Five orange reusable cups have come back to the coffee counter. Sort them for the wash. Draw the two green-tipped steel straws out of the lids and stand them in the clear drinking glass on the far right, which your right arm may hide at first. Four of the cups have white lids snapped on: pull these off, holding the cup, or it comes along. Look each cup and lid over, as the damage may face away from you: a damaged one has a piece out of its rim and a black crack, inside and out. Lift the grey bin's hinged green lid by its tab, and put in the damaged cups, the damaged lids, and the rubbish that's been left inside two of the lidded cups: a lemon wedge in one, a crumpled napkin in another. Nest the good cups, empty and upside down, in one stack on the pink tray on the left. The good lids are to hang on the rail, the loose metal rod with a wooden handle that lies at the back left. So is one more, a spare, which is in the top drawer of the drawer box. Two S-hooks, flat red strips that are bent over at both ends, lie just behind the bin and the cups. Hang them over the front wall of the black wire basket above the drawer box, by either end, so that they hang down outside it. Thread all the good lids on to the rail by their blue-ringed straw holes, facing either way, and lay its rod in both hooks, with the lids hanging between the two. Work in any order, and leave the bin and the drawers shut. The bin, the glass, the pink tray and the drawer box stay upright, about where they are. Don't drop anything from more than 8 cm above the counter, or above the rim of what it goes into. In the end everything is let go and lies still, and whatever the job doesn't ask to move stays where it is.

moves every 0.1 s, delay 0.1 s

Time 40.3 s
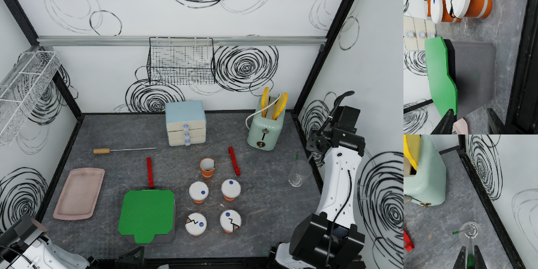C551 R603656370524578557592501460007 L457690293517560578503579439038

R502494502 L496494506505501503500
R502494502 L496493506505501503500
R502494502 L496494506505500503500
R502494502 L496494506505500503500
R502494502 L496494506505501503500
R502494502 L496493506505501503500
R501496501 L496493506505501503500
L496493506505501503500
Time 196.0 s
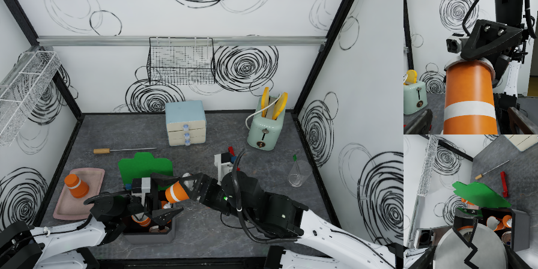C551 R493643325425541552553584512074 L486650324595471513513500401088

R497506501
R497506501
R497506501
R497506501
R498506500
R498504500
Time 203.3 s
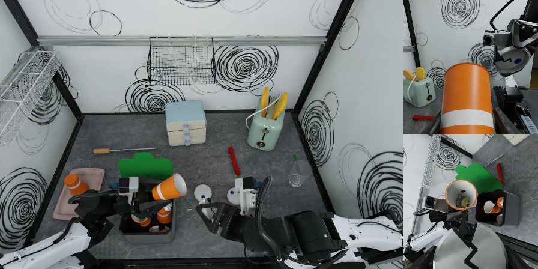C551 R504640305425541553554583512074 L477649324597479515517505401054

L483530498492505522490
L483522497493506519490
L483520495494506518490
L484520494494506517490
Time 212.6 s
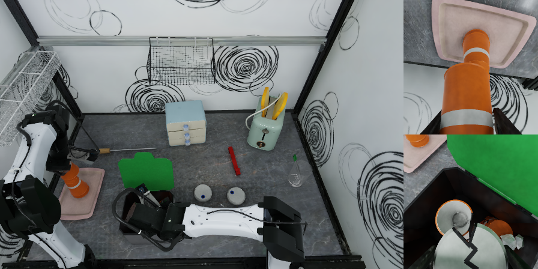C551 R460690323463578550580501560074 L377677360468595498517504402053

R504506497 L501505489493499498490
R503505498 L501505489493499498490
R503504498 L501505490494499498490
R502504498 L501504490494500498490
R502504498 L501504490494500498490
R502503498 L501504490494499498490
R502504498 L501504490494499498490
R502504498 L501504490494499498490
R502504498 L501504490494499498490
R502504498 L501504490494500498490
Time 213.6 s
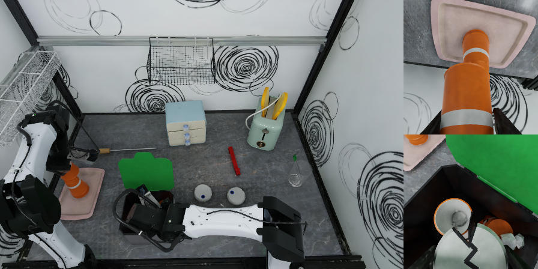C551 R460690323463579549580500560074 L377678360469595498517503402053

R502504498 L501504491495500498490
R502503498 L501502494496500499490
R502502498 L501502496497500499490
L501502496
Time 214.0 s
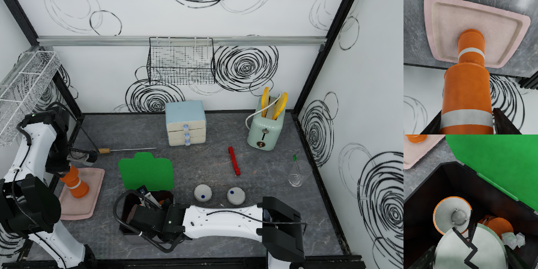C551 R460691323463579549580500560074 L377678358469595495518500402053

L501501497
L501501497
L501501497
L501501497
L501501497
L501501497
L501501497
L501500498
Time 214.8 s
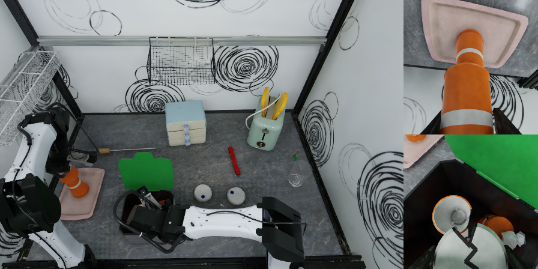C551 R461692322464579549580500559074 L377678358470595494518499402053

hold
hold
hold
hold
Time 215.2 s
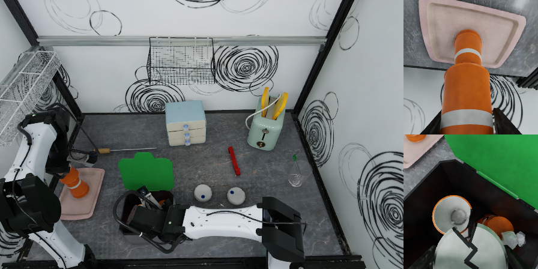C551 R461692322464579549580500559074 L377679357470595493518498402053

R500499500500500500514 L499506500
R500499500500500500513 L499513499500500502490
R500499500500500500510 L499521499
L498523502502500503490
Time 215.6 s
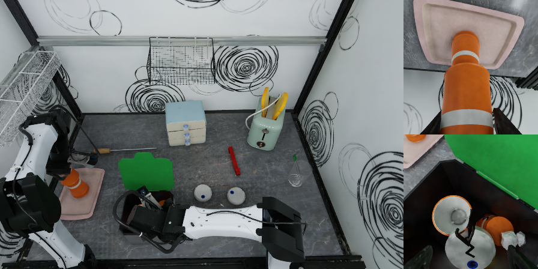C551 R461692322464579549581500559085 L377682356470595490518495402053

R500490500 L497522506504500503490
R500480500 L498529505503500502490
R502467502 L497531506502500502490
R502455503499501501500 L497528508504500502490
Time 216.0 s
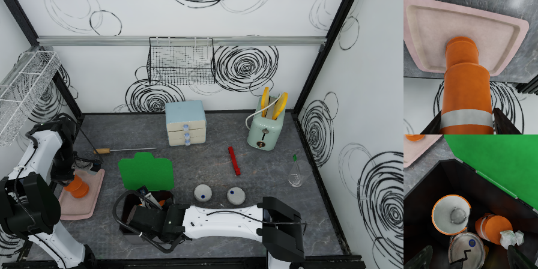C551 R461690322464579549581499559085 L377689355470595489518495402053

R512459505498502500500 L497523508504500502490
R523470508497503498500 L497519507503500502490
R538487511495504496500 L497511506503500502490
R545496515494505495500 L497505506503500502490
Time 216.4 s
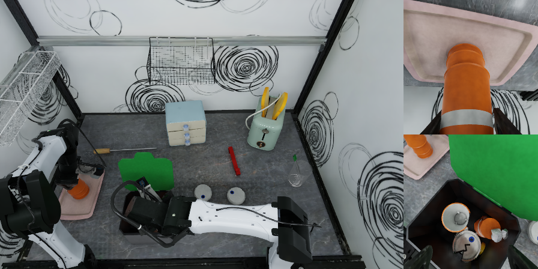C551 R463678323463578550581502558085 L377697355469595490518496402053

R542501512493504495500 L497502505503500501490
R542505510493503494500 L498501504
R542506509492502494500 L498501504
R546507510492502494500 L499501503
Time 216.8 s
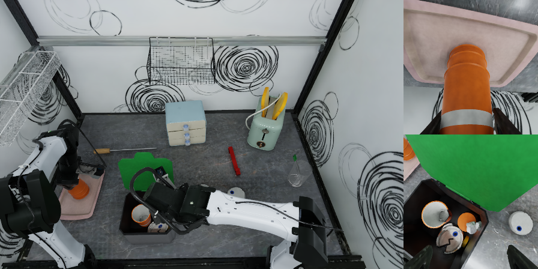C551 R475676329467580550585503552085 L377697356469595491518496402053

R536505507493501495500 L499501503
R535505506493501496500 L499501503
R536507508493501495500 L499500503
R543509511492502495500 L499500503
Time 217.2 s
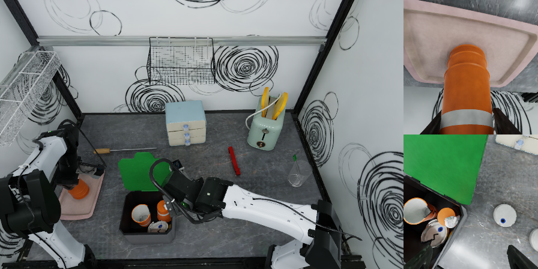C551 R487676333471583548588503547085 L377697356469595491518497402053

R534506508493501495500 L499500503
R532508508493500496500 L499500503
R532510511492500496500 L499500503
R539513515491501495500 L499500503
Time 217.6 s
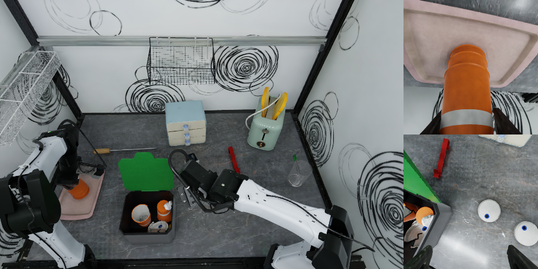C551 R498676338476585546591503542085 L377698356469595491518497402053

R530510511492500496500 L499500503
R526511511492498497500 L499500502
R526514514492498497500 L499499502
R531516520491500497500 L499499502
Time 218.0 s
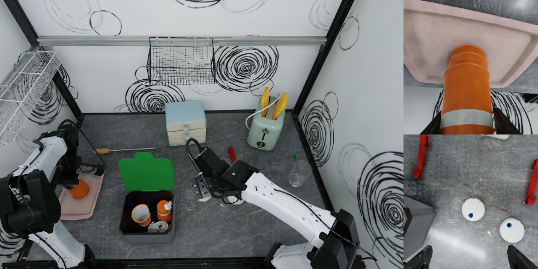C551 R508678345480588543593503537085 L377698356469595492518497402053

R524515514492499497500 L499499501
R519518516492498497500 L499499501
R518522520491498497500 L499499501
R521525527491500497500 L499498501
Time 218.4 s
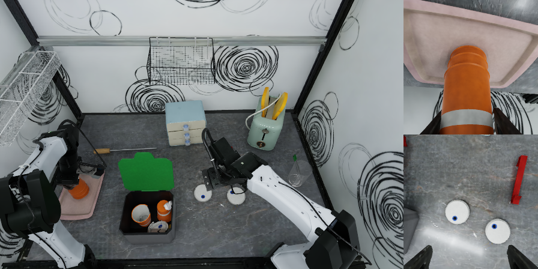C551 R517681352484590540595502532085 L377698356469595492518497402053

R515519522493500499500 L499498501
R509515525495499500500 L499498501
R508514530496499501500 L500498501
R511517537495500501500 L500498501
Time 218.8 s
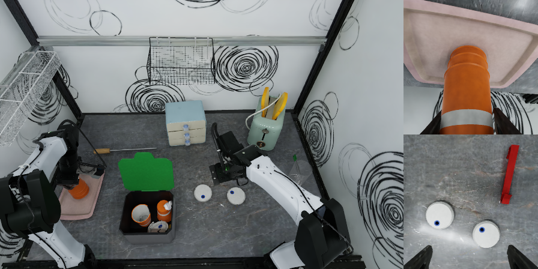C551 R524687359490593535596500528085 L377698356469595492518498402053

R508513531496500502500 L500498501
R507513530497499502500 L500498501
R507513532497499502500 L500498501
R511516539496501501500 L500498501
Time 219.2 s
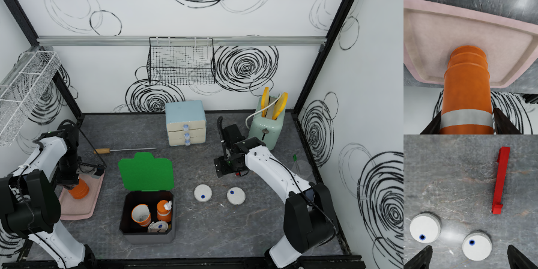C551 R529693368493595531597499525085 L377698356469595492518498402053

R509515532496501501500 L500498501
R509515530496500501500 L500498501
R508514527496500502500 L500498501
R510514529496500502500 L500498501
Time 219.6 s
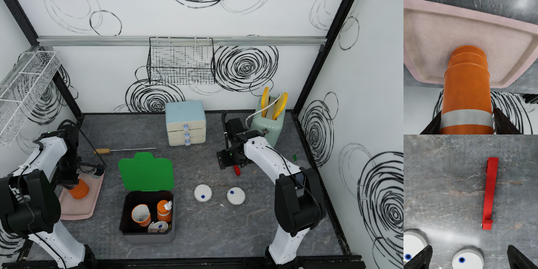C551 R533697378495596529598499521085 L377698356469595492518498402053

R509514523496500502500
R506512518496499502500
R503510516497499502500
R503510515497499502500
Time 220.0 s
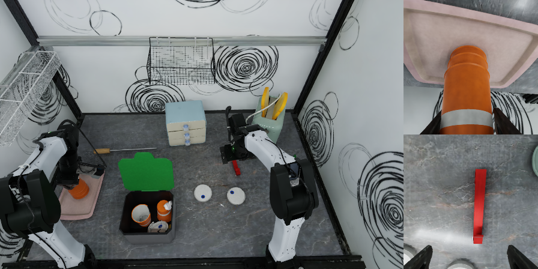C551 R537700385497596527598498518085 L377698356469595492518498402053

R503510512496499502500
R503510511496499502500
R502508508496499502500
R502509506496499502500
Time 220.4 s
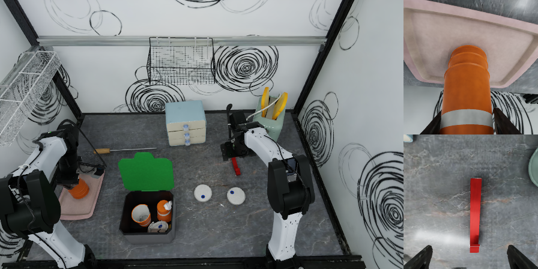C551 R538702389497596527598498518085 L377698357468595492518498402053

R503509506496499502500
R504510507495500502500
R503510505495500502500
R502509502495499502500
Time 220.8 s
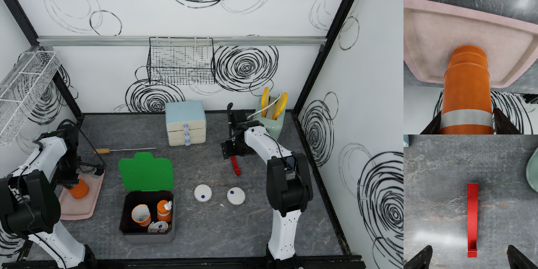C551 R539702391497596527599498517085 L377698357468595492518498402053

R500508499495499502500
R500507499495499502500
R500507499496499502500
R500507499496499502500
R500508498495499502500
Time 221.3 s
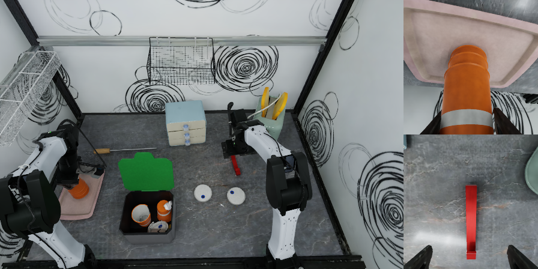C551 R539703392498596527599498516085 L377698357468595492518498402053

R500508499495499502500
R500508498495499502500
R500508499496499502500
R500508499496499502500
R500508499496499502500
R500508499496499502500
R500508498496499502500
R500507499496499502500
R500504499497499501500
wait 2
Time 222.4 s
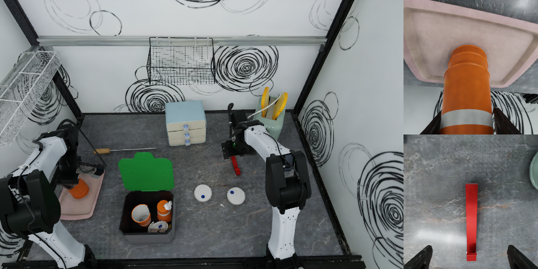C551 R539704391497597525599499517085 L377698357468595492518498402053

hold
hold
hold
hold
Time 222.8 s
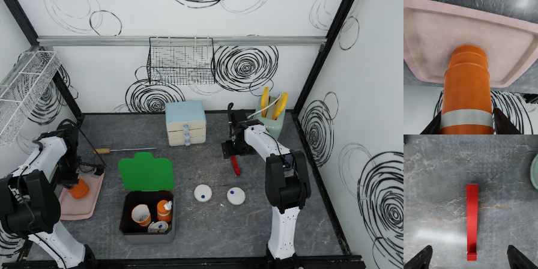C551 R539704392496597524598499517085 L377698357468595493518498402053

hold
hold
hold
hold
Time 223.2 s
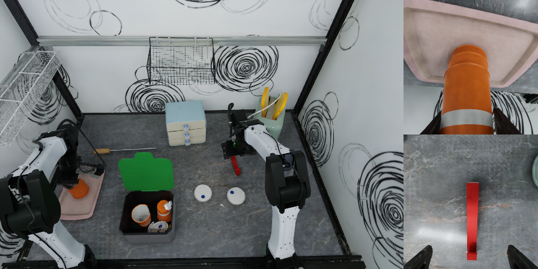C551 R539705391496597523598500518085 L377698357468595493518498402053

R501508500499500500460 L500500500500500500517
R502517500498500500460 L500500500500500500517
R502525500497499500478 L500500500500500500515
R502530500
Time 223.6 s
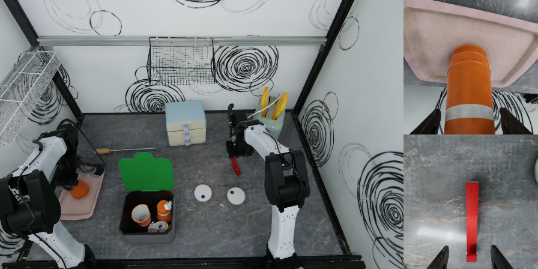C551 R539707391496598522598500518046 L376697357468595493518499402069

R501530499 L500492498
R501530498 L501483498
R500525500 L501469498
R500522501 L502461496
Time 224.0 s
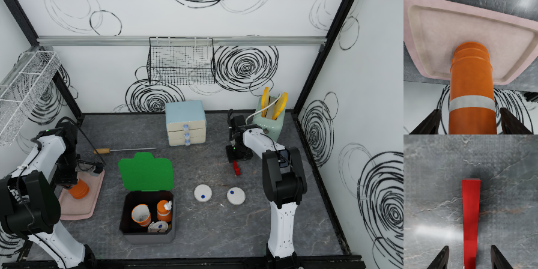C551 R540715391496598519598500518046 L376694358468594494518500402069

R500516501 L503469492496500499500
R500511500 L508476489496501496500
R500508499 L514480486497502494500
R500507498 L523482488502505489500
